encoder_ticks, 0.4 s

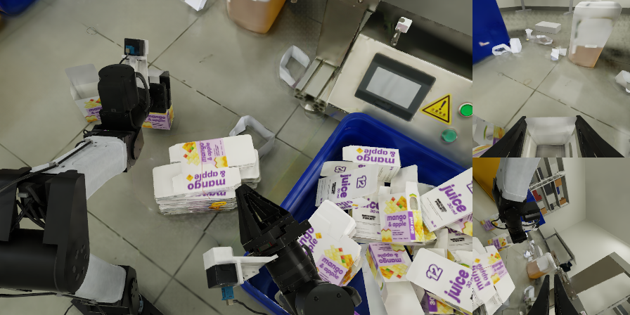R joints 46 82 30 66 -24 -60, 235 115 281, 33 92 23, 32 -33 89, 8. L joints 34 87 41 24 2 1, 372 462 158, 79 49 -37, 52 -85 -1, 63. Camera 59 -5 802, 37 28 -89, 61 -79 0
2567,2981,2392,2803,1770,1368,8,2434,3037,2511,2325,2072,2063,63

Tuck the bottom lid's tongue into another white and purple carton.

2567,2981,2391,2802,1770,1368,9,2440,3112,2460,2511,2058,2048,61
